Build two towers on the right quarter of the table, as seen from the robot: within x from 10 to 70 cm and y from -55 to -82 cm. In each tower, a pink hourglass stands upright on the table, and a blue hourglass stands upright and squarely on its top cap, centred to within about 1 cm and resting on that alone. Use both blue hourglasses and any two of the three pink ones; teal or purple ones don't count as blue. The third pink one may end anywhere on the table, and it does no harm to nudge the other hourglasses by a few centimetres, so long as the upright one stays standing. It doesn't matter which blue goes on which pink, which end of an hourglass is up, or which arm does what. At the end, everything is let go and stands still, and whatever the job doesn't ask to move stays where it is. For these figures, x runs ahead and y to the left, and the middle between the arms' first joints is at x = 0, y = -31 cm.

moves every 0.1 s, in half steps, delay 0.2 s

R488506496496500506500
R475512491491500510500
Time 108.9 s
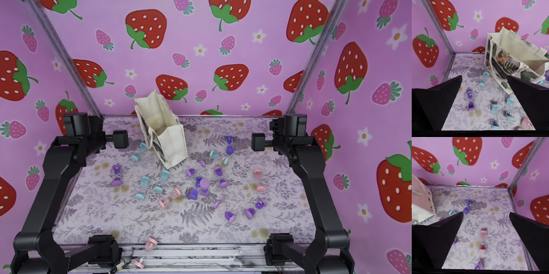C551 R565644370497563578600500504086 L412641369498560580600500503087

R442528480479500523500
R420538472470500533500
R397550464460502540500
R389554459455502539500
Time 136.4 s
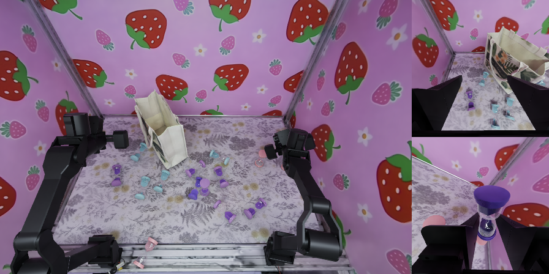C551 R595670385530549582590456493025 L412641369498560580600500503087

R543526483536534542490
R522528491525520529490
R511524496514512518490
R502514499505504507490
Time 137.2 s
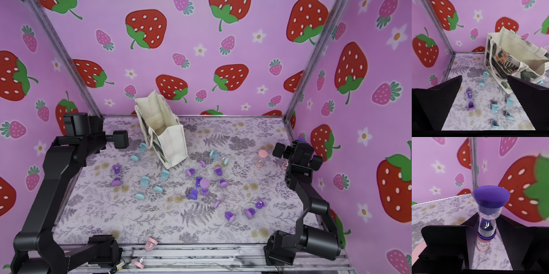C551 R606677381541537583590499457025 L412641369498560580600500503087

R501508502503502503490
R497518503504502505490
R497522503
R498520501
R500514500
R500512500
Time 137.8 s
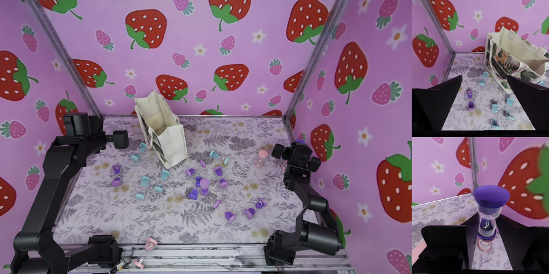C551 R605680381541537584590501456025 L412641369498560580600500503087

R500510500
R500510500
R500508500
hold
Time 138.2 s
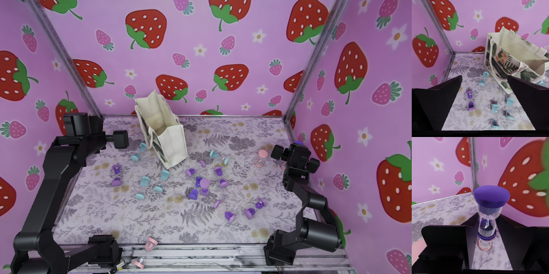C551 R605682381541537584590501456025 L412641369498560580600500503087

R500502500501500502531
R502504499501500502531
R500504500500500500528
R500502500500500500507
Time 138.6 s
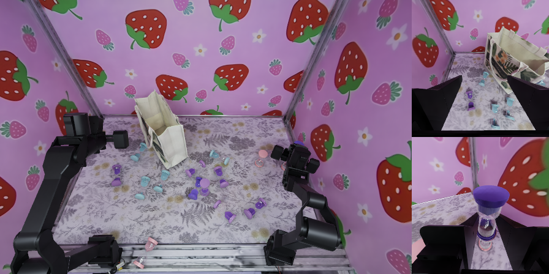C551 R605682381541536584590502456038 L412641369498560580600500503087

hold
hold
hold
hold
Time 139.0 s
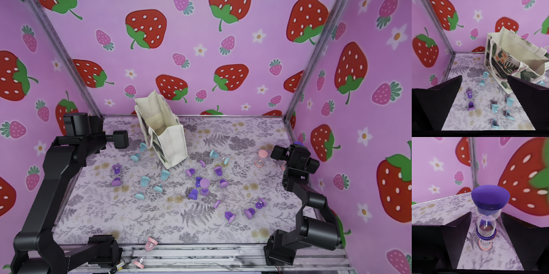C551 R605683381541536584590502456055 L412641369498560580600500503087

R490494487
R482488471499498498500
R451488447488486487500
R427486430476476477500
R402490427464458465500
R390496430457448457500
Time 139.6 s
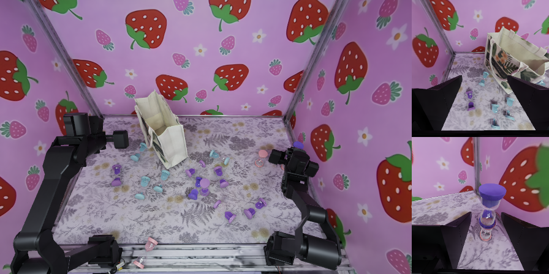C551 R598680374537538585592496461055 L412641369498560580600500503087

R384502441457440453500
R386500451459436452500
R391500455464432452500
R392500457468428453500
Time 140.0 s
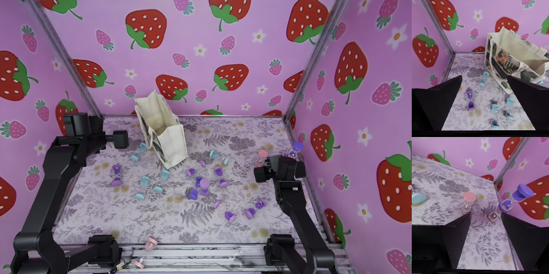C551 R576679361519554582593462504055 L412641369498560580600500503087

R393500459473428455500
R391502460475426454500
R391502460478426455505
R391502460480426454505
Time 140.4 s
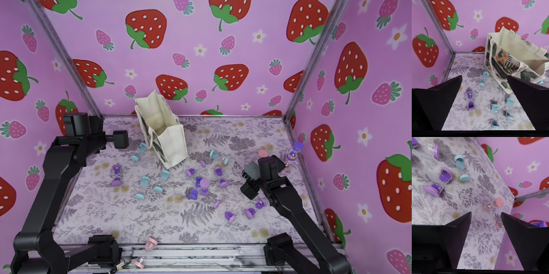C551 R554679352499568573561442554055 L412641369498560580600500503087

R389504460482424455505
R389508460483422453500
R389510460485424452500
R386510457485426452500
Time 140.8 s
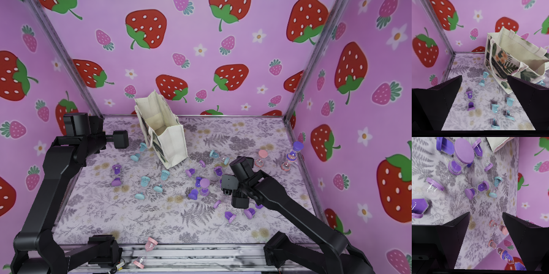C551 R531680344487580558505442581061 L412641369498560580600500503087

R386516457486428450500
R385520456488426449500
R389528460487430447500
R393534463487434447500
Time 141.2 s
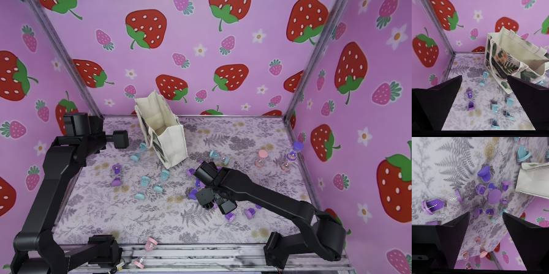C551 R508683335490590543445459573061 L412641369498560580600500503087

R414536474490446452500
R434538486492456458500
R466534501493474471500
R486528508495486483500
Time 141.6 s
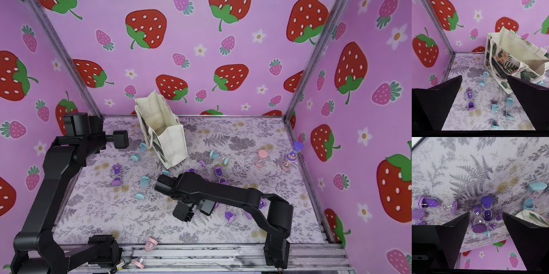C551 R489691328506594533410490543061 L412641369498560580600500503087

R499514507499496492500
hold
hold
hold
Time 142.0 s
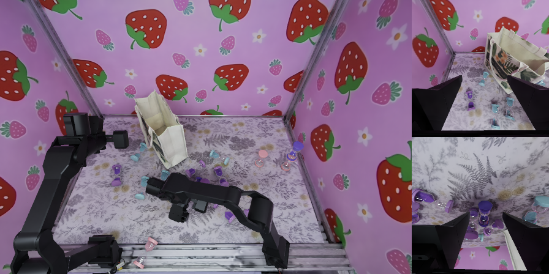C551 R486695329514594532406502535061 L412641369498560580600500503087

hold
R503508512
R507520523500504500500
R514538540498504501500
R518548549
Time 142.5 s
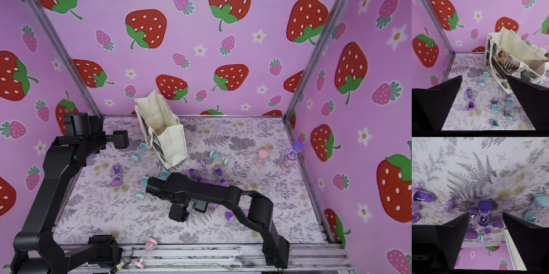C551 R486696331514594532406502535061 L412641369498560580600500503087

R512552534501498502500
R504550516
R500540504
R501532502
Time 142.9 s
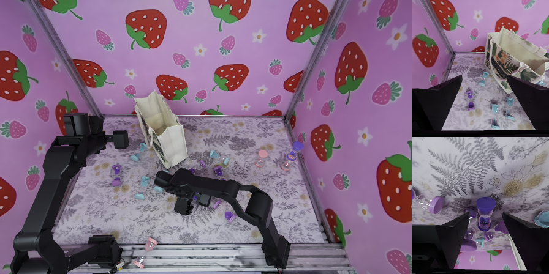C551 R489705338513594531407501536061 L412641369498560580600500503087

R503524501
R501520502
R503512501
R502506499
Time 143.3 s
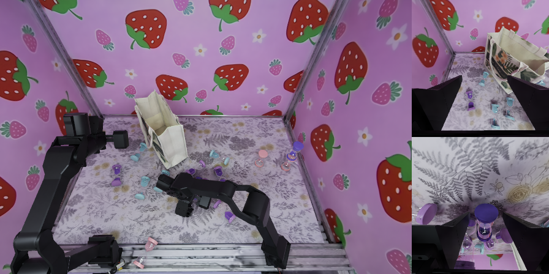C551 R489711338513594532407501536061 L412641369498560580600500503087

hold
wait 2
R499506498500500500495
R500510494500500500495
R500508496500500500460
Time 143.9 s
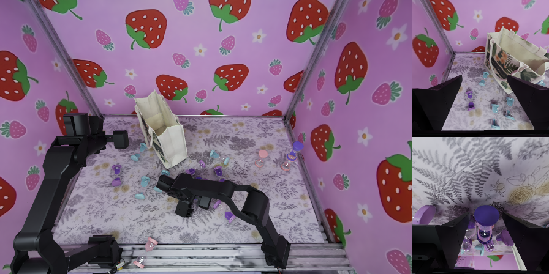C551 R489713338513594532407501536061 L412641369498560580600500503087

R499502498500500500460
R500500500500500500460
R500500500500500500462
R500500500500500500462
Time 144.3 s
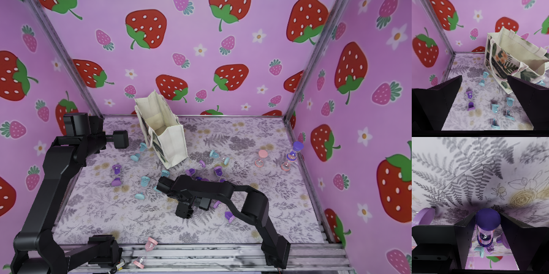C551 R489714338513594532406501535039 L412641369498560580600500503087

R501500502500500500462
R492492501
R484486502
R475474503
R472466505499498503490
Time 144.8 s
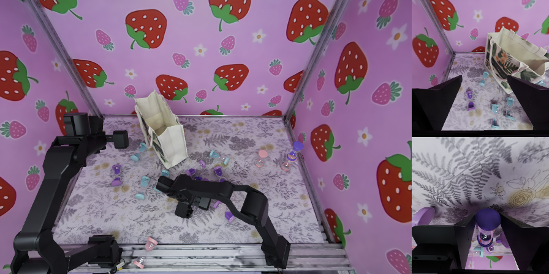C551 R488713338513594532406501535038 L412641369498560580600500503087

R470448506500498504490
R470434506500500506490
R478408509502510514490
R487388510502518521490
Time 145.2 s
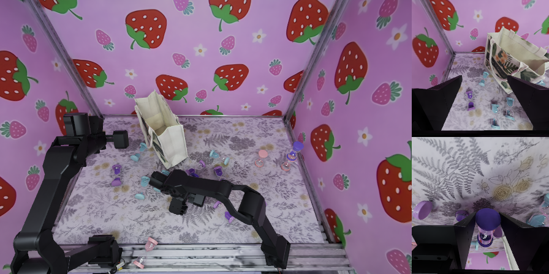C551 R482705339511594532406499535038 L412641369498560580600500503087

R507380512503532533490
R525378514504542542490
R549392519503554551490
R564400524503562555490
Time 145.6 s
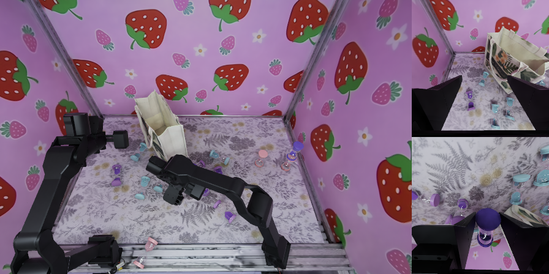C551 R481683341500595532415483549038 L412641369498560580600500503087

R577422530500566558490
R582436534500568558490
R591454539501570556490
R594460540503570555490
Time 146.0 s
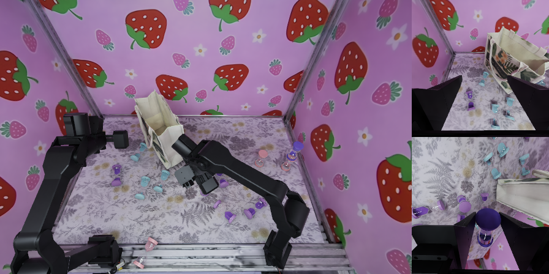C551 R495664347480590539456456578038 L412641369498560580600500503087

R597472543503570555490
R603480547503570555490
R606484550506570553490
R610488553508570553490
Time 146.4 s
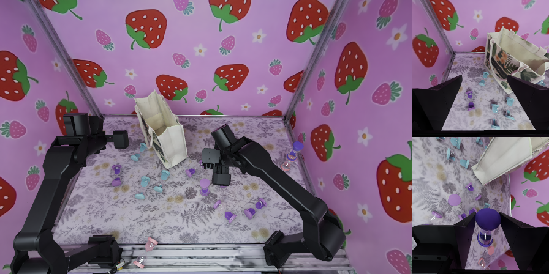C551 R514657355470579553517449584038 L412641369498560580600500503087

R612494554510568552490
R614498558514566550490
R611502561517560547490
R609504562518556545490
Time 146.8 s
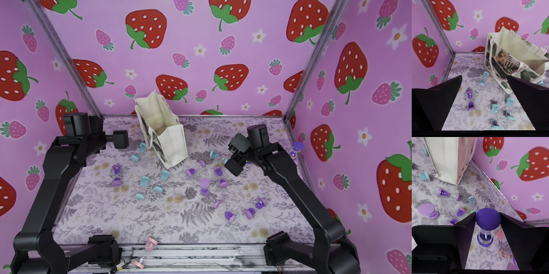C551 R537655366475565572571461559038 L412641369498560580600500503087

R607512563519550542490
R608520564521546541490
R589532555520534533490
R572538544519526527490
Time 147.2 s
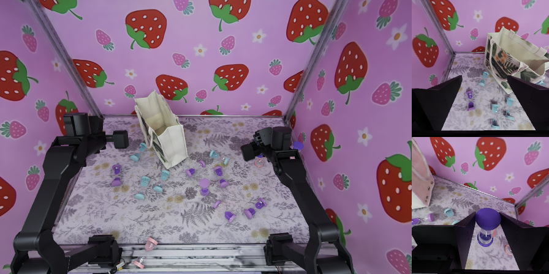C551 R559657379489549587596483522038 L412641369498560580600500503087

R538538526513514516490
R518530512508506510490
R503516503502502506490
R500506500
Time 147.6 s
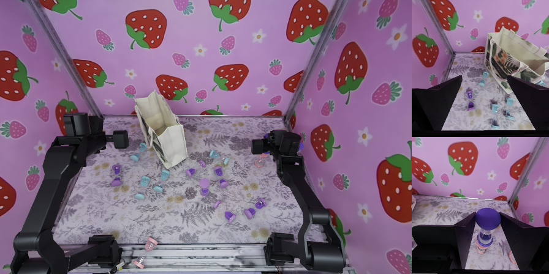C551 R572665387496537593600498505038 L412641369498560580600500503087

hold
hold
hold
hold
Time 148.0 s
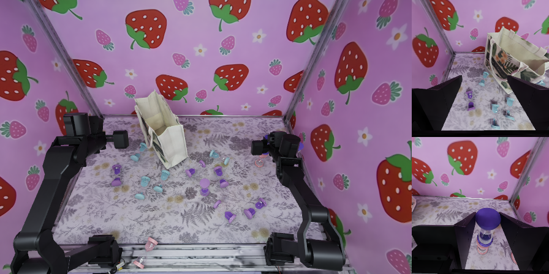C551 R572666387496537593600499505038 L412641369498560580600500503087

R497508499
R495516498503500501490
R495520498
R497518499
R500512500
R499514498
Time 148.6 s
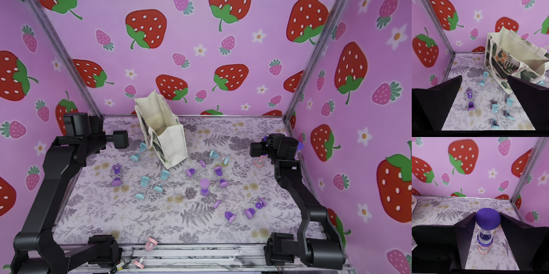C551 R571669387495536593600500505038 L412641369498560580600500503087

R500510500
R500508500
R500504500
R500504500
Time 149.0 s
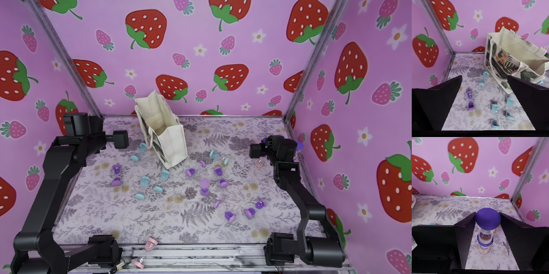C551 R571671387496535593600499505038 L412641369498560580600500503087

R502506499498500501526
R500506500498500501526
R500504500500500500525
R500504500500500500505
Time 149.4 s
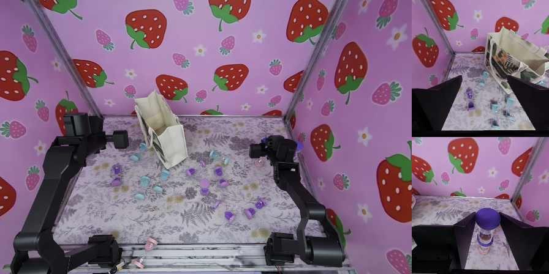C551 R571671387496535593600500505049 L412641369498560580600500503087

hold
hold
hold
hold
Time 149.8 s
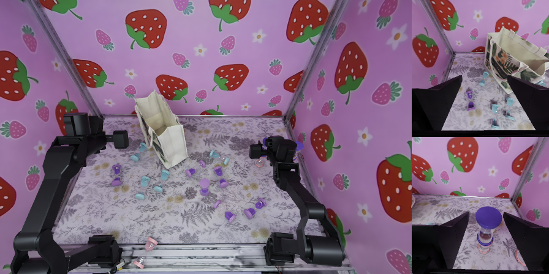C551 R571672387496536593600500505064 L412641369498560580600500503087

hold
R500494485
R501486471
R504470440502502499500
R505454416
R504448412
R503452421497500499500
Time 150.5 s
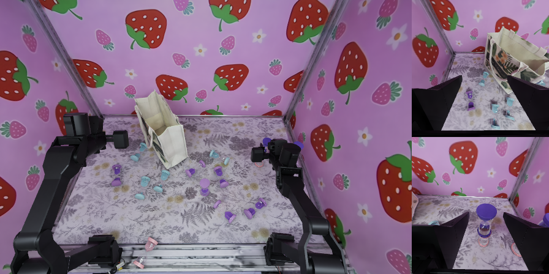C551 R571667378497535594600500504064 L412641369498560580600500503087

R502466445
R499478466500498500500
R498490484
R498494494
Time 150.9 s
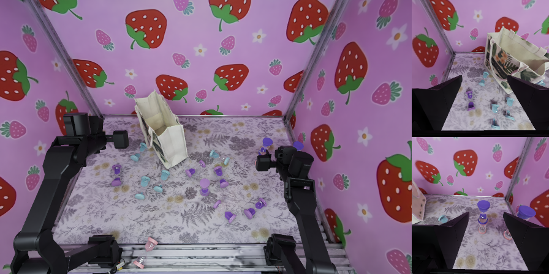C551 R572659364497536593600500503064 L412641369498560580600500503087

hold
hold
hold
hold
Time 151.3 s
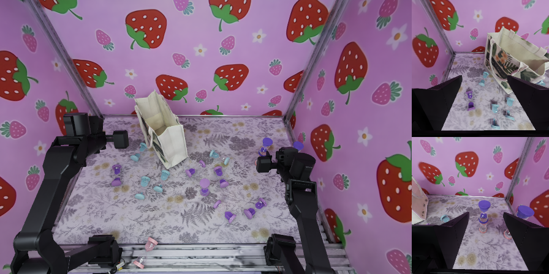C551 R572658363496535593600500504064 L412641369498560580600500503087

hold
hold
hold
hold
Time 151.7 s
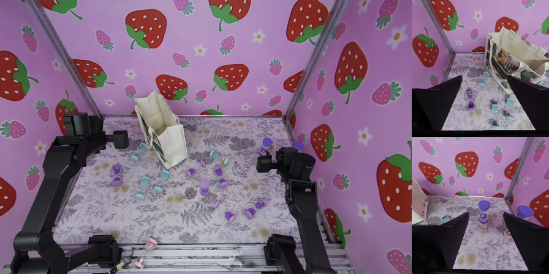C551 R572658363496535594600500504064 L412641369498560580600500503087

hold
hold
hold
hold
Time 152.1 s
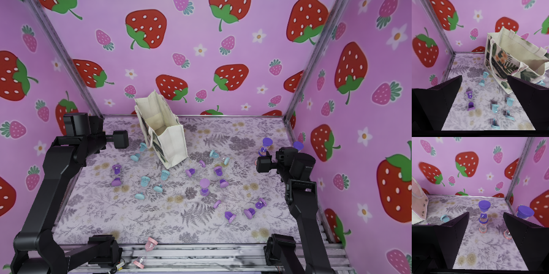C551 R572658363496535594600500504064 L412641369498560580600500503087

hold
hold
hold
hold
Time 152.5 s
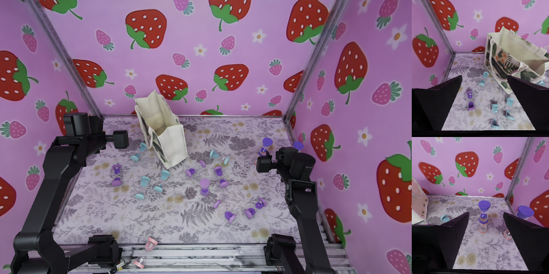C551 R572658363496535594600500504064 L412641369498560580600500503087

done
